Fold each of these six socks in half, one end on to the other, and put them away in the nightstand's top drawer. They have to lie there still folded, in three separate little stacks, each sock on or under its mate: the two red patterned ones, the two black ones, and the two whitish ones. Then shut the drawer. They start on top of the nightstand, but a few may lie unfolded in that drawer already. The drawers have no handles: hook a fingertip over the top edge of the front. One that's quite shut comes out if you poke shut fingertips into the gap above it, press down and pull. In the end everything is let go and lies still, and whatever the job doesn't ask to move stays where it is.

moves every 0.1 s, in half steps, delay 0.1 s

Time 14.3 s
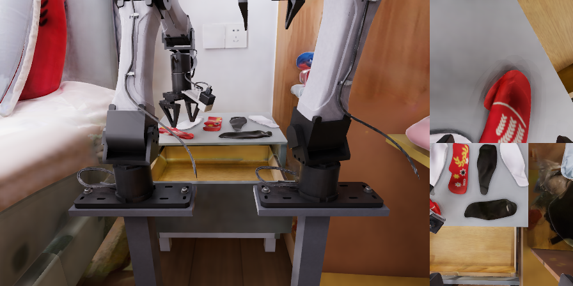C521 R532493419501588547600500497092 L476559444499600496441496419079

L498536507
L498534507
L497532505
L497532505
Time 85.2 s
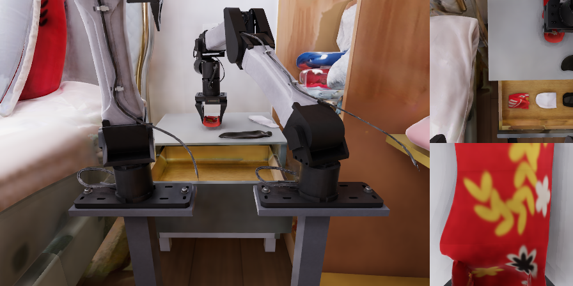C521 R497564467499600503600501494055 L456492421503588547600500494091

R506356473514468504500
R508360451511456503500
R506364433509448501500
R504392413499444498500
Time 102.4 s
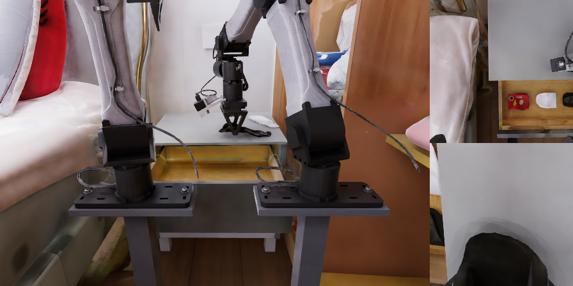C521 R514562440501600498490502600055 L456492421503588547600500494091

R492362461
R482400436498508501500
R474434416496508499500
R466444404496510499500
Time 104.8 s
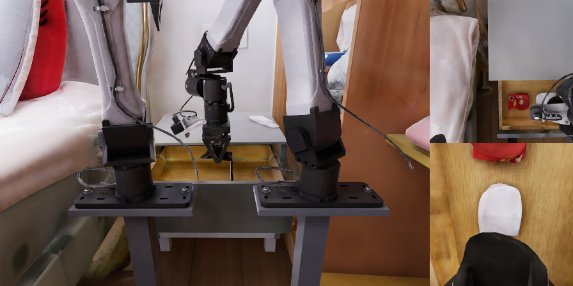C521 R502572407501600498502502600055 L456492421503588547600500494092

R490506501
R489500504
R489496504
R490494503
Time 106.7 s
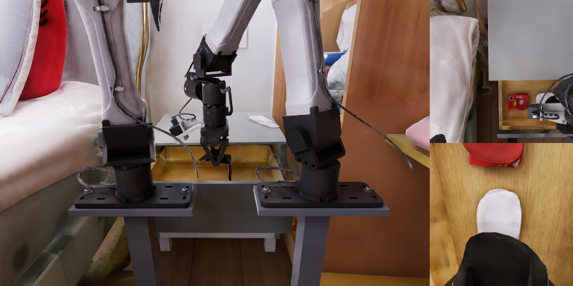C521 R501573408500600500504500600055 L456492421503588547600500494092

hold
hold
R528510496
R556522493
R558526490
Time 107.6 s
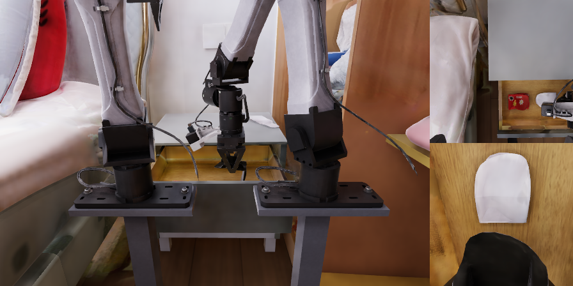C521 R513579406502600497507503600055 L456492421503588547600500494092

R552534505506492505500
R551536501505492503500
R544536499503492503500
R534534500503492501500
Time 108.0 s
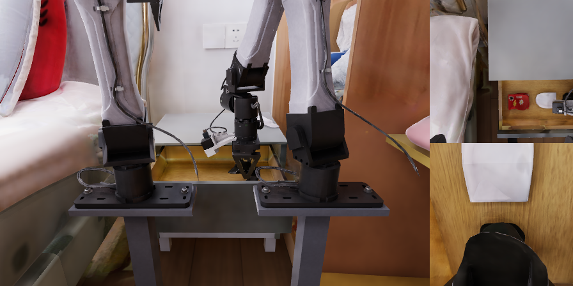C521 R521583406501600499506501600055 L456492421503588547600500494092

R530534497501494502500
R528534489
R522530485
R518530484
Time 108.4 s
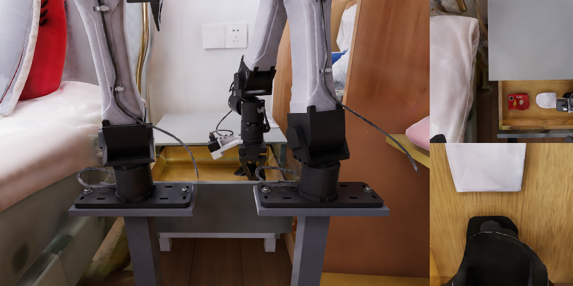C521 R524585408500600501505499600055 L456492421503588547600500494092

R516532485
R517536482
R519536481
R517534482
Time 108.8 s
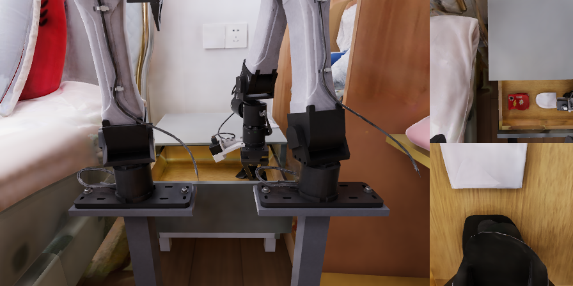C521 R525587408500600501504499600055 L456492421503588547600500494092

R514526483
R511522482
R511518482
R511518480
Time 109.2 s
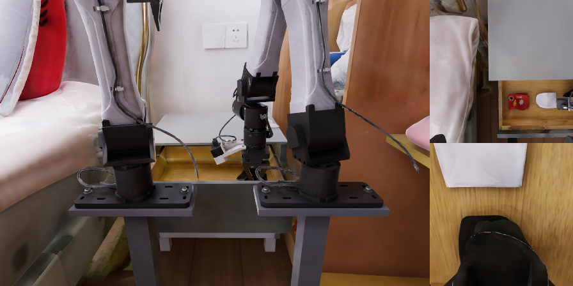C521 R526589409500600502504498600055 L456492421503588547600500494092

R512518477494498500500
R512520477494498500500
R509516481
R505510490
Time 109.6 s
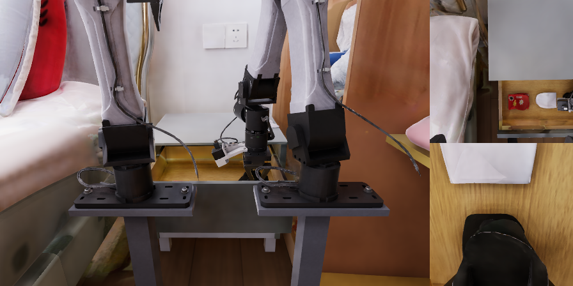C521 R527590407500600500503500600055 L456492421503588547600500494092

hold
hold
hold
hold
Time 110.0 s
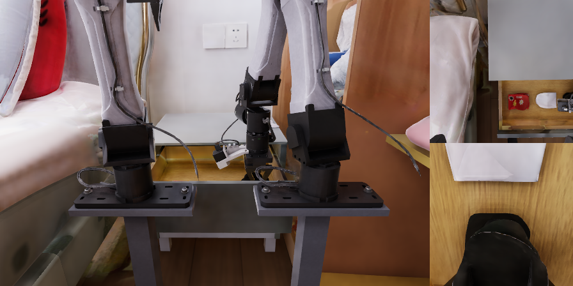C521 R527591406499600500503500600055 L456492421503588547600500494092

hold
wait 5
R499500498499502498523
R499500498499502498523
R499500498499502498514
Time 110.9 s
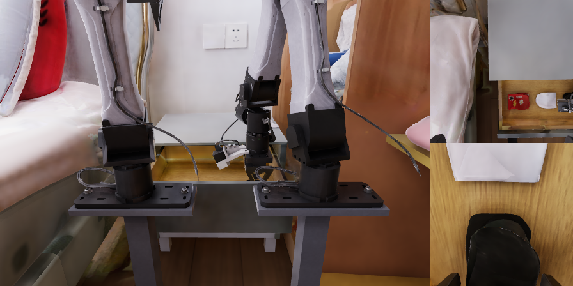C521 R527591406499600500503500600071 L456492421503588547600500494092

hold
hold
hold
R500464500
R502430499
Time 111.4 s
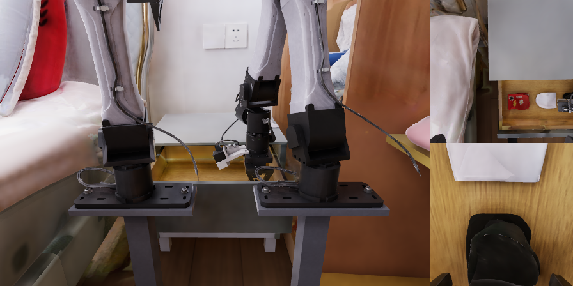C521 R527591406500600499503501600077 L456492421503588547600500494092

R511384503
R518352511
R536352508502516499500
R558368492495532497500
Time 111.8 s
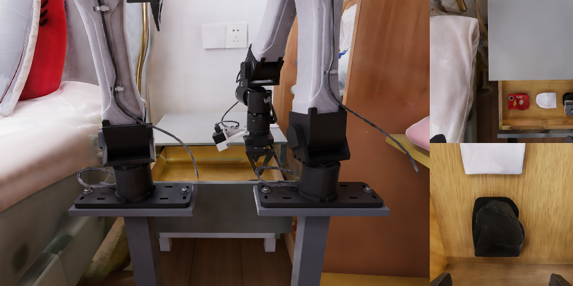C521 R528576408499600503505497600077 L456492421503588547600500494092

R568386496489544497500
R564394511489550497500
R550414541493550498500
R538434555496548499500
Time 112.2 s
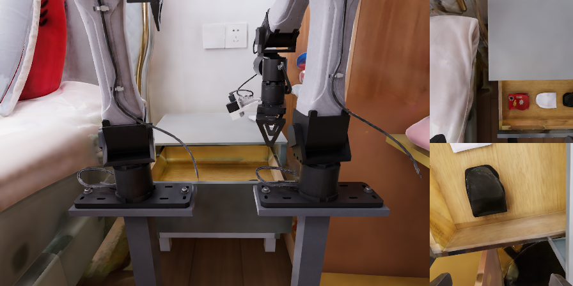C521 R537559412499600502526498596077 L456492421503588547600500494092

R528460550493540498500
R521478554493540498500
R516482566496542499500
R516484571497540499500
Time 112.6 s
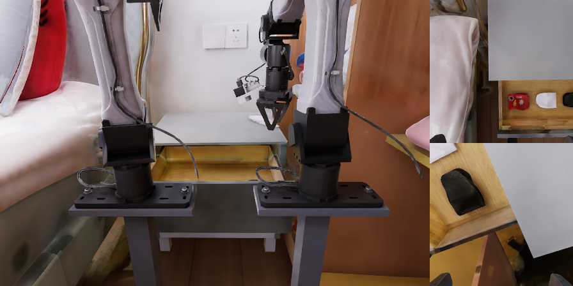C521 R541554422499600500545500589077 L456492421503588547600500494092

R516486577499542498500
R514488579499544498500
R514488573500542500500
R515490575500544500500
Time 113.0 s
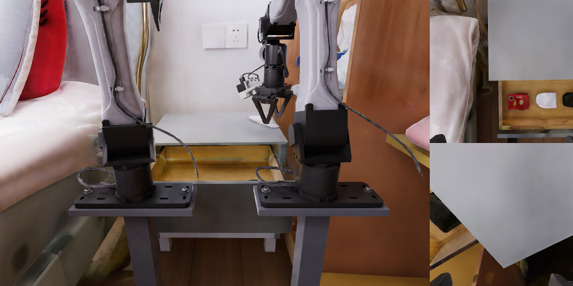C521 R542554435499600499561501579077 L456492421503588547600500494092

R517488574499544498500
R514488573499542498500
R513490576500542500500
R515490569497542499500
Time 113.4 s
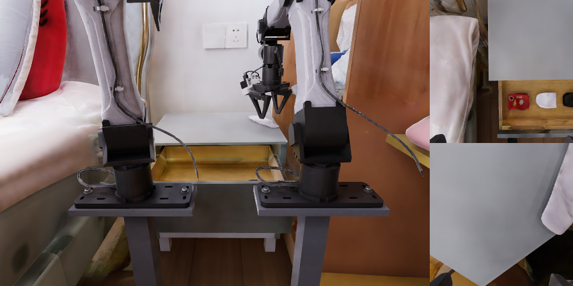C521 R543555448499600500576500566077 L456492421503588547600500494092

R516492566497542499500
R514492540497532499500
R513492527496528499500
R513490523496524499500
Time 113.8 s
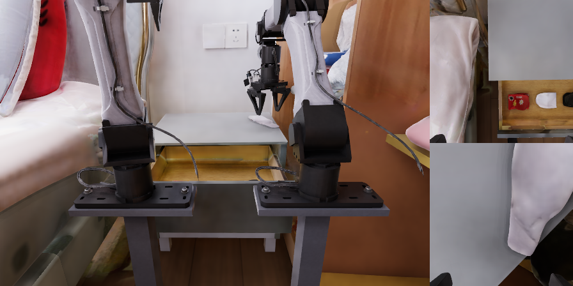C521 R544555459500600501585500552077 L456492421503588547600500494092

R513490534498522501500
R513492527498520501500
R512492519497518499500
R511492515497516499500
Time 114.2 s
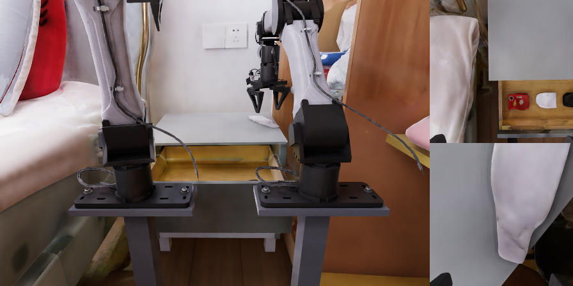C521 R544555464500600501590500544077 L456492421503588547600500494092

R511492515497514499500
R511494515498512501500
R511494515498512501500
R511494509498510501500
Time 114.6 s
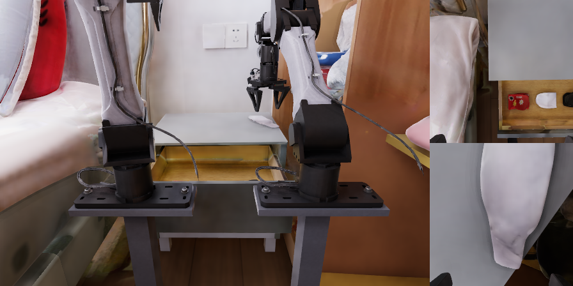C521 R544555467500600500592500539077 L456492421503588547600500494092

R510494505498508501500
R508494500498506501500
R509494501
R509494501
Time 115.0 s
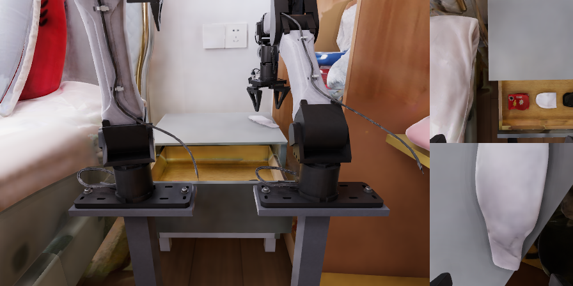C521 R545555468500600500593500537077 L456492421503588547600500494092

R509494503
R507494502
R504496501
hold
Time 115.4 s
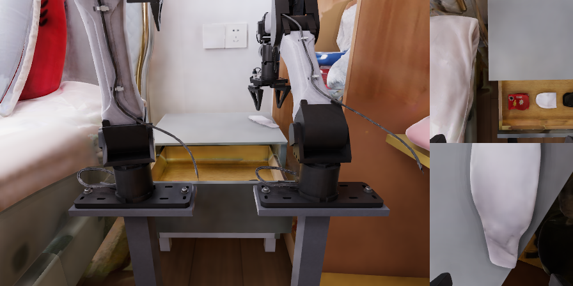C521 R546554468500600500594500535077 L456492421503588547600500494092

hold
hold
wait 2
R500522500500500500495
R502538499500500500495
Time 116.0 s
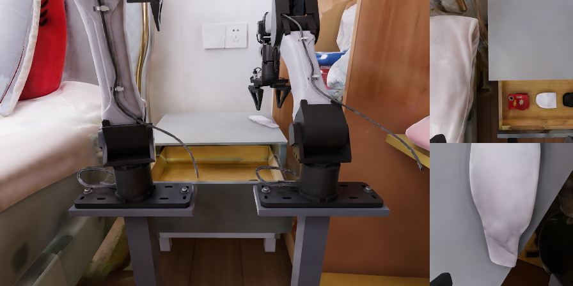C521 R546554468500600499594501535077 L456492421503588547600500494092

R504552499500500500494
R503542503
R504532511508500500500
R503526516508500500500
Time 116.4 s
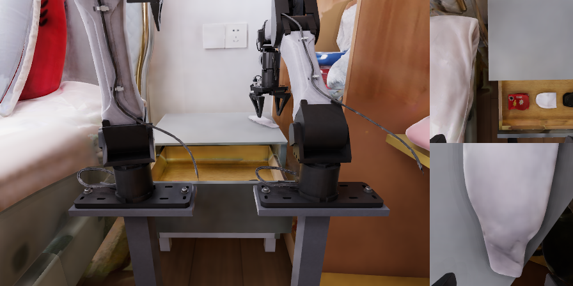C521 R546560466500600496594502535071 L456492421503588547600500494092

R502526512508500500500
R502522514508500500500
R502522508506502500500
R503518510506500500500
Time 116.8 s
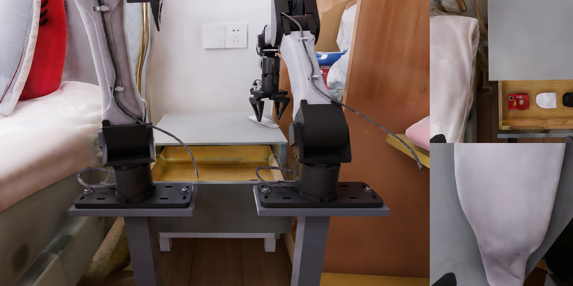C521 R546564466500600497594502535071 L456492421503588547600500494092

R503520510506500500500
R502520508
R502518506
R502512506
